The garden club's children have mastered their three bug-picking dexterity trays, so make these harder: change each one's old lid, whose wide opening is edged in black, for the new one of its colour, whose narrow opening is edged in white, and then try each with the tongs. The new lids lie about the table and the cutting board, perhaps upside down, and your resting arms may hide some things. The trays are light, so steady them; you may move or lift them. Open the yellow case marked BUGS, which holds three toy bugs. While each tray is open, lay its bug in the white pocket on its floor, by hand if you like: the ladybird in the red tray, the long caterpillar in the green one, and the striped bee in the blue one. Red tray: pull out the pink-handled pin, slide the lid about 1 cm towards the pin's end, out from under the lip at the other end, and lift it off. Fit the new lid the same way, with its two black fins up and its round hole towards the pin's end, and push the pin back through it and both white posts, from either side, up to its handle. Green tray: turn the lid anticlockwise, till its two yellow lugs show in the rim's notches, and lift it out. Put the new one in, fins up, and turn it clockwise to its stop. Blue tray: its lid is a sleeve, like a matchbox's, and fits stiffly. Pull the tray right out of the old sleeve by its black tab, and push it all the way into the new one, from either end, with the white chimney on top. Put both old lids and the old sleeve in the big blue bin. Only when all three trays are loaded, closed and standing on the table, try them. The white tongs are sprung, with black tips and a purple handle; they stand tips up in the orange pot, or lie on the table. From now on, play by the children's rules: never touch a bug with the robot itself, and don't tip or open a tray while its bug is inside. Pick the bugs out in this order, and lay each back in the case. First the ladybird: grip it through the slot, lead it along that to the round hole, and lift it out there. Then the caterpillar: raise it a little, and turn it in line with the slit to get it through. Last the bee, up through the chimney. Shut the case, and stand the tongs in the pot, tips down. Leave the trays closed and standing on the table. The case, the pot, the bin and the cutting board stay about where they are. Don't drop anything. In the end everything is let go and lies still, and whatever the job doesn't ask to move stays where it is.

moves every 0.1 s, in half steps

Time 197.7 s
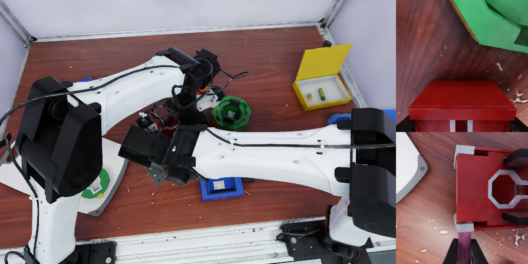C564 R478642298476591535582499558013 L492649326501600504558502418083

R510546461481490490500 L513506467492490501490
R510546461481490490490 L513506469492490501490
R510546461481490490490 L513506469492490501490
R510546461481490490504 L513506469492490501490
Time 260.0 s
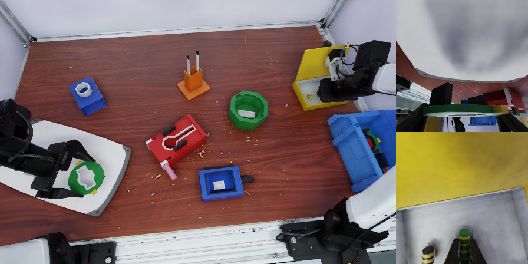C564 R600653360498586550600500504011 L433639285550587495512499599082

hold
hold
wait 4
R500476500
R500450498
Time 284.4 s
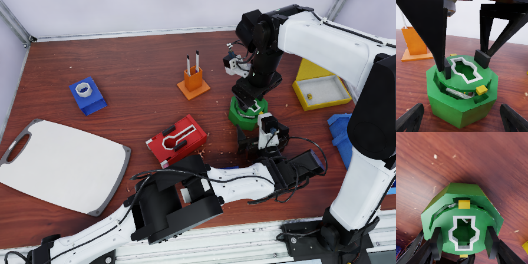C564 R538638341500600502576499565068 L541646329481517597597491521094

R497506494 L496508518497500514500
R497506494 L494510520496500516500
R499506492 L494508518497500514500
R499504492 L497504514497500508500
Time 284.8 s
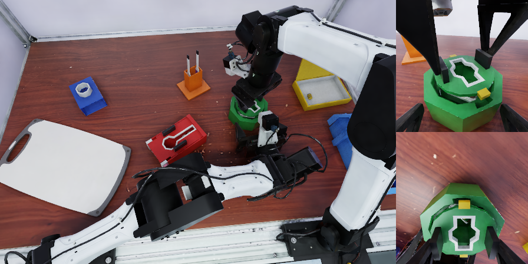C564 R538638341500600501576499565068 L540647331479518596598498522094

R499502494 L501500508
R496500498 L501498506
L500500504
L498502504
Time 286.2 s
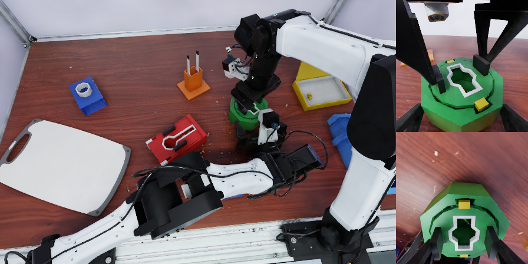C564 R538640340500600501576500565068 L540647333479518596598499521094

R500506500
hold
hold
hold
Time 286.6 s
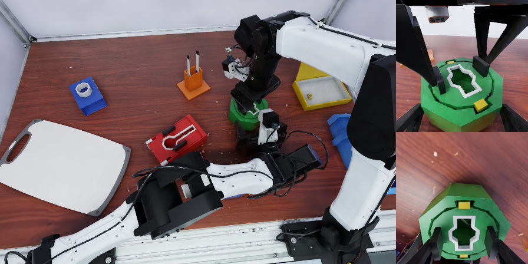C564 R538640340500600501576499565068 L540647333479518596598498521094

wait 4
R498502500
R498506502
R498510502
R498512502
R498510500
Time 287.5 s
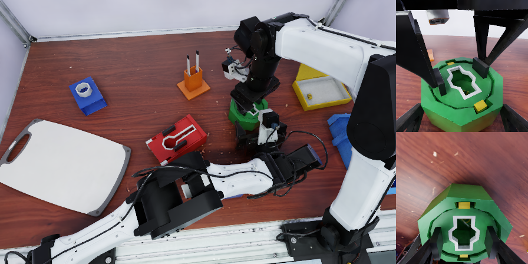C564 R538641340500600501576499565068 L540647333479518596598499521094

R498508500
R498506500
R500504500
R500504500
R500504500
R500504500
R500504500
R500504500
R500504500
R500504500
R500504500
hold
R504504500
R510502501 L500502500
R508502501 L500502500500500502491
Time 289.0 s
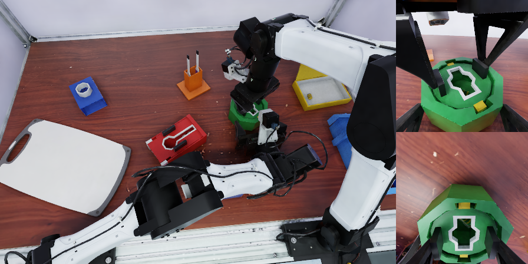C564 R537641340500600501576499566068 L540647333479518596598499521092

R508502501 L500502500500500502492
R506502501 L500500500502500502495
R506502501
R506502501
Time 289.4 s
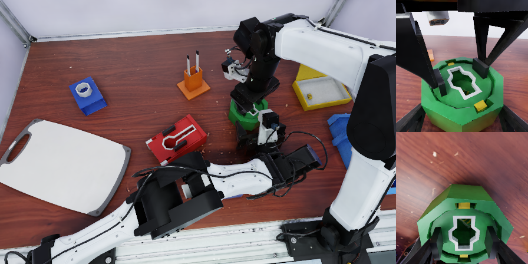C564 R537641340500600502575499566068 L540647333479517596598499521089

R504502498
R504502498 L500500500500500500507
R504502498
R504502498
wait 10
R502502500500526500490
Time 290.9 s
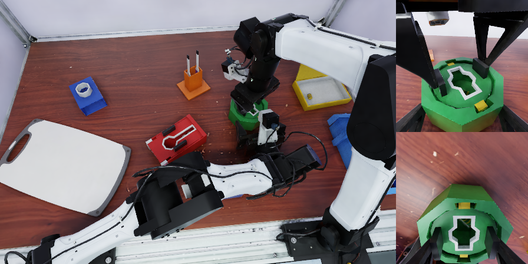C564 R538641340500600502575499566068 L540647333479517596598499521089

R502500500500548500490
R504500500500560500490
R502500500500562500490
R502500500500560500490
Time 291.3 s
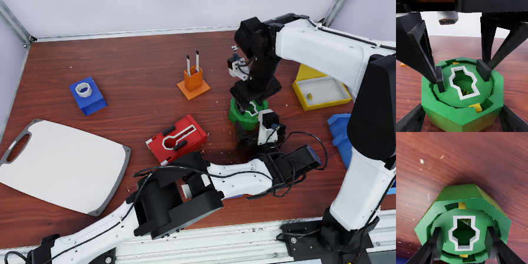C564 R538641340500600502588499548068 L540647333479517596598499521089

R500500498498560500490
R500500498498560500490
R500500498498560500490
R500500500500558500490
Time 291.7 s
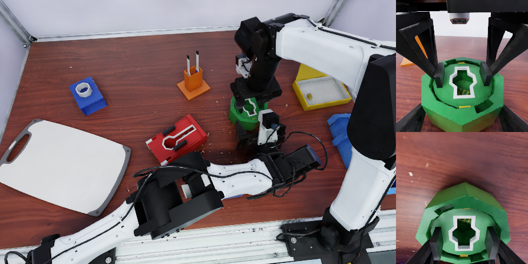C564 R538641340500600502597499525068 L540647333479517596598499521089

R500500498498558500490
R500500498498558500490
R500500498498558500490
R500500498498558500490
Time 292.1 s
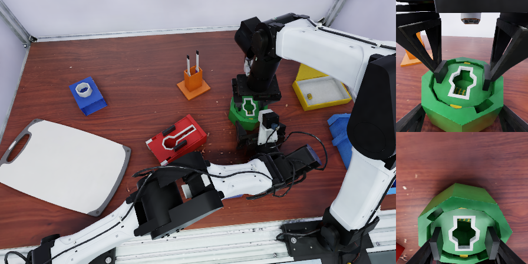C564 R538641341500600502600500501068 L540647333479517596598499521089

R500500498498558500490
R500500498498550500490
R502500498498542500490
R502502498498530498490
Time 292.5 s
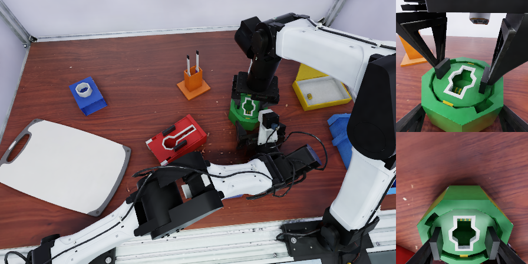C564 R538641341500600502599500483068 L540647333479517596598499521089

R502502498498522498490
R500500498498518500490
R500500498498518500490
R500500498498518498515 L500500500500500502514
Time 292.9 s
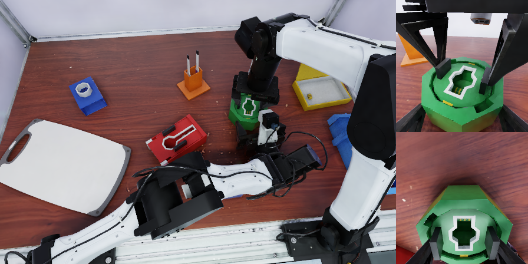C564 R538641341500600502598500480069 L540647332479517596598499521089

R500502498498516500515 L500500500500500502506
R500500498498510500511 L500498500500500500505
R498494500
R498494500 L502496500
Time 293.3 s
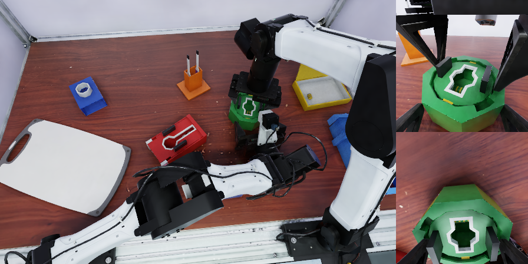C564 R538642341501600501596499472081 L540648332479518596598500521094

R498494500 L502496500
R494472499508494503500 L505492488
R490448501514496505500 L508486479
R490432503519496508500 L511482473
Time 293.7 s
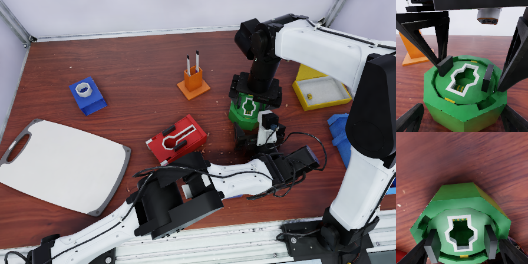C564 R538641340501600500596499472081 L539648332479518596598501522094

R494418503523496510500 L513478469
R493420505523496510500 L511478469
R494442503517496508500 L507480471
R496464502512496505500 L503478472
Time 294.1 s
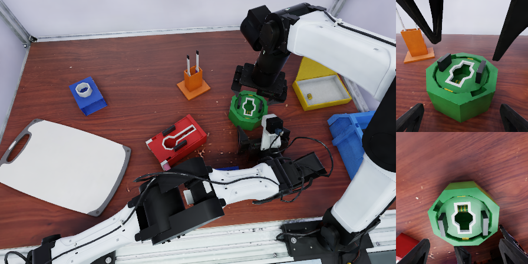C564 R538633340498600508596504472081 L541647328480519596598500521094

R496476502508496503500 L502476476
R496478502508496503500 L502476476
R496478502508496503500 L502478476
R494476503510496503500 L502478476
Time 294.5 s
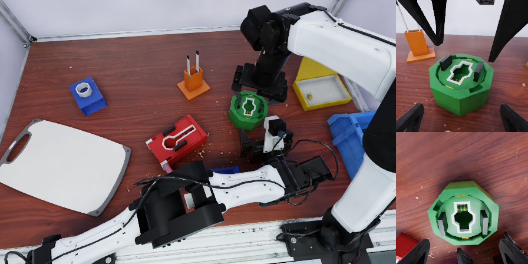C564 R538633340498600508596505472081 L542644325480520596598499521094

R494478503508498503500 L500480476
R496482504508498503500 L500486480
R496492504 L497492486
L497492492
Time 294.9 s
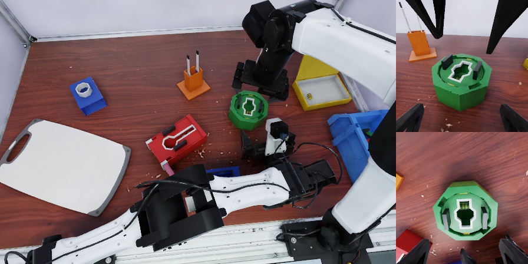C564 R538630340496599511596507473081 L542643323480520596598499521094

L499492494
L499490494
L501490494
L501490494
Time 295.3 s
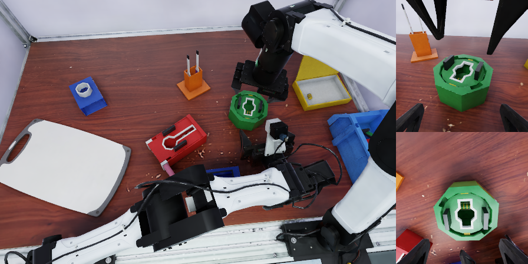C564 R538630340496599511596507473081 L542643323479519596598499522094

L502492496
L500496498
hold
hold
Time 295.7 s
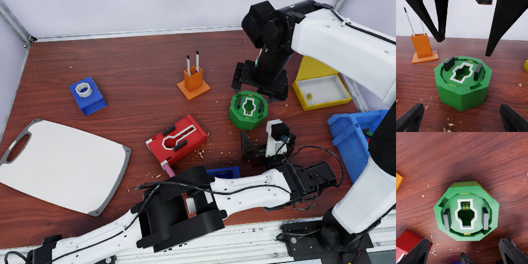C564 R537630340496599511596507473081 L542642322479517596598499522094

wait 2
L475478508489504507500
L448458515479506514500
L420434514468508517500
L416400518465508511500
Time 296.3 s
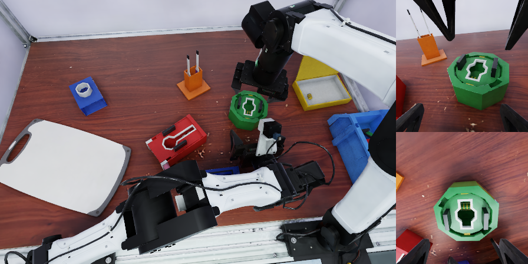C564 R538630340496599511596507473081 L533640322478524595597512520094

L403396510465506507500
L392416497465506509500
L384448491469502509500
L382466492473498505500
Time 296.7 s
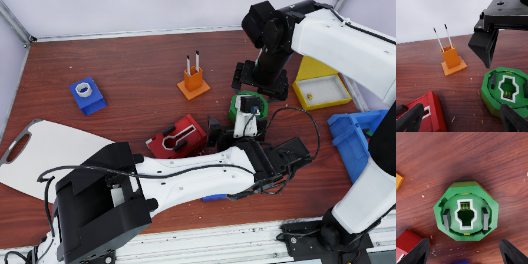C564 R538630340496599511596507473081 L516626323477535591597517518094

L377474504480488494500
L370474515485480484500
R491494491500488500500 L365472525488472475500
R481488484502478500500 L364474531493468467500
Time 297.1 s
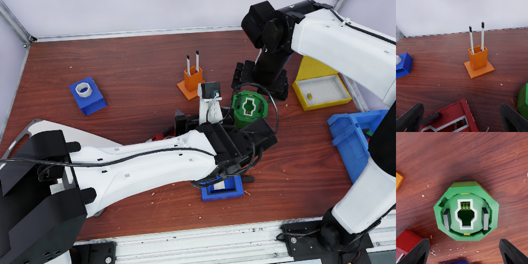C564 R537630340496599511597506475081 L496622326468541585595514529094

R458484460506452503500 L365480529496468461500
R440480440510432505500 L365488525496470457500
R429480425513414507505 L382492518498476458500
R421480424517406510505 L398494516502482458500
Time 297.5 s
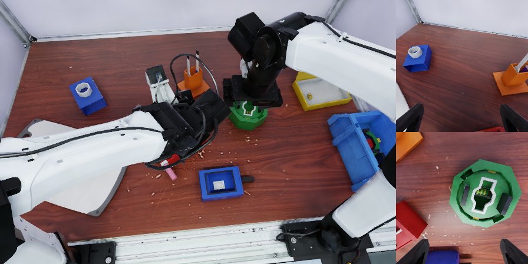C564 R529629329493599513599506509084 L472621330459547578589502546094

R423490422519402512505 L431496511506492462490
R425496420519400512500 L453498509507498469490
R430500417519400512500 L471496509509506475472
R432500417521400514500 L477494510510510479477
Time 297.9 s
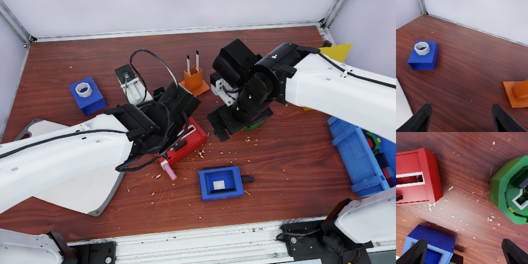C564 R520630314484598514582505557088 L462622331461550577586491550069

R436504415521398516500 L475492510512512481465
R440506414523398516500 L477488512516514481476
R446512412523398516506 L489484513514512485488
R449514409524400518506 L503482512509510487500
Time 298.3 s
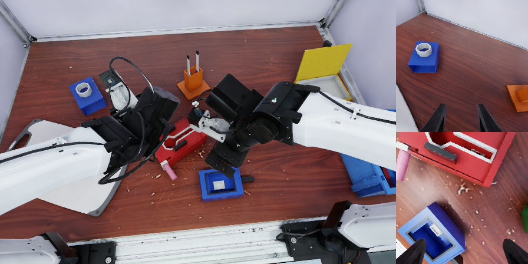C564 R514634298475596512543500590092 L457623331465548580587485547040

R454518415522406518500 L513480511507510489500
R457518421522412520500 L509486507505508490500
R460520442518430520500 L506486505505506492500
R465522452514444519500 L504488502505506492500
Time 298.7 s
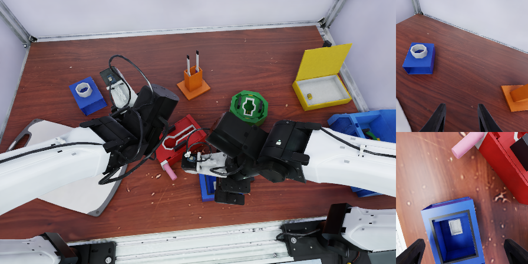C564 R512640286467594509503492600093 L458621332467547582588482545040

R466508475508464517500 L502490502503504494500
R471496487503478514500 L500496500
R472486495501488514500
R476486496497492512500
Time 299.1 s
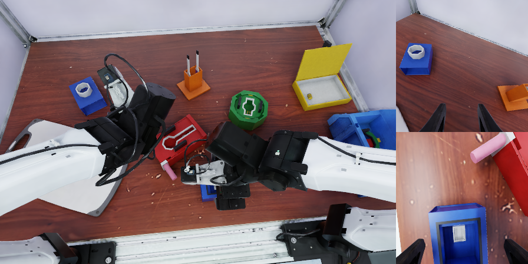C564 R511642284464593508493488599093 L458620333470547583588480543040

R480488494497496510500
R483488492495496510500
R484490494497498508500
R488492497497498506500
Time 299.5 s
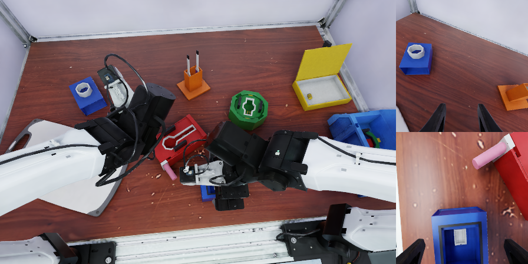C564 R510641283461592507492489599093 L458621333470547583588480543040

R492492499
R494494499
R496494502
R498494502
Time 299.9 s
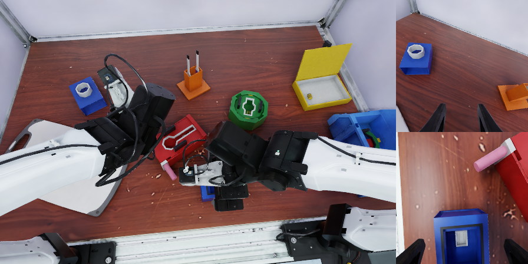C564 R509641283460592506491490599093 L458621333470547583588480543040

R498494502
R498496502
hold
hold
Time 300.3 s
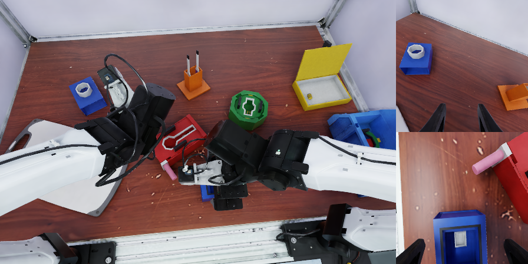C564 R508640283459591506491490599093 L458621333470547583588480543040

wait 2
R498532498493496487500
R494562495488494477500
R494580495485494470500
R501584490483496470500
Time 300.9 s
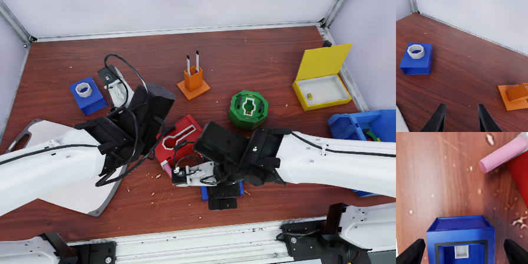C564 R507648283469595501489496599093 L458621333470547583588480543040

R503550492490498483500
R503524494493498491500
R502510496
R502510496
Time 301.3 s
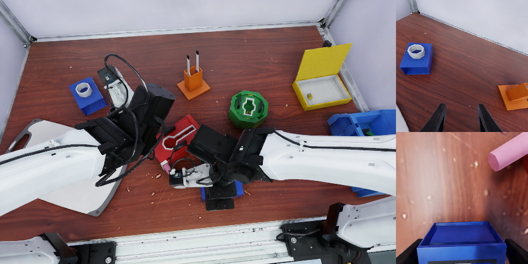C564 R506651283472596499489498599093 L458621333470547583588480543040

R507512495
R509514495496498496500
R509512495
R506510497
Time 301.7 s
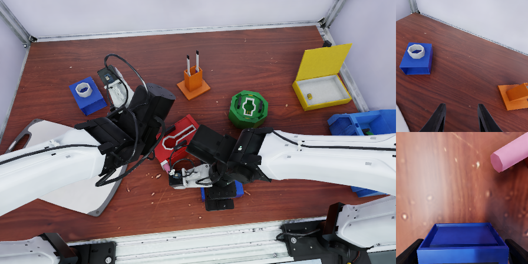C564 R506652283473596498488499599093 L458621333470547583588480543040

R506508497
R506506497
R506504499
R506504499
R506504499
R504504496
R504504498
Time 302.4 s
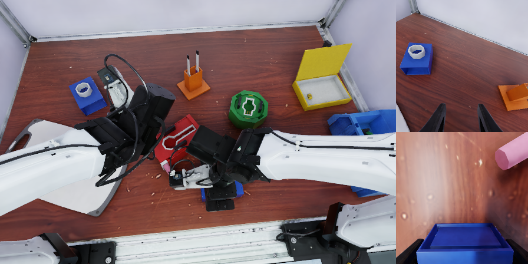C564 R507652283474596497487500599093 L458621333470547583588480543040

hold
hold
R502500498500502498471
R502500498500500498471
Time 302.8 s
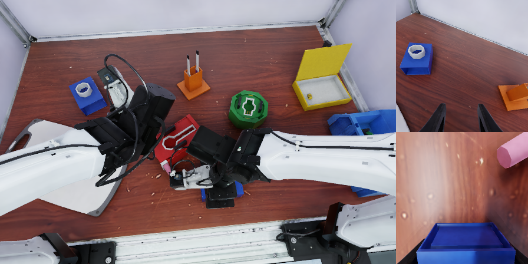C564 R507652282474596497487500599076 L458621333470547583588480543040

R502500500500502498484
R500500502500502500493
R500500502500502500493
R500500500500500500493
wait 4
R502472504500502500490
R503446506
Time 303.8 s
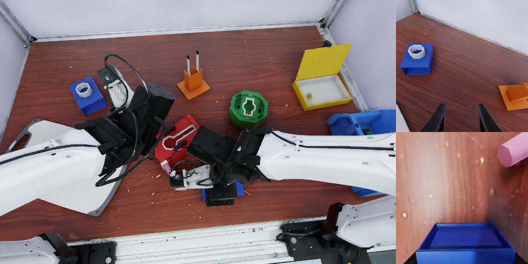C564 R508652282475597496487501599072 L458621333470547583588480543040

R502430516500514500490
R497418526504526504490
R497418546505550507490 L503492468500502498500
R506428561506570505490 L508484435498506498500
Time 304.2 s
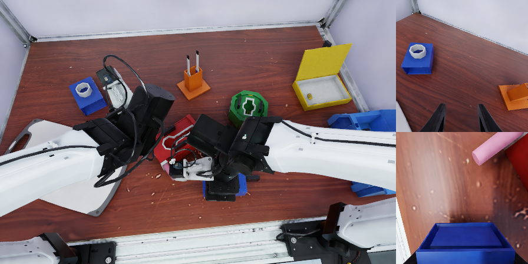C564 R508644285476597498501503600072 L458620331470548583588480543040

R511436575506588505490 L526482398498514498500
R512442584506600505490 L544486378498522500500
R511444590508608505490 L559502371496530504500
R509446591508612505490 L567510372493536505500
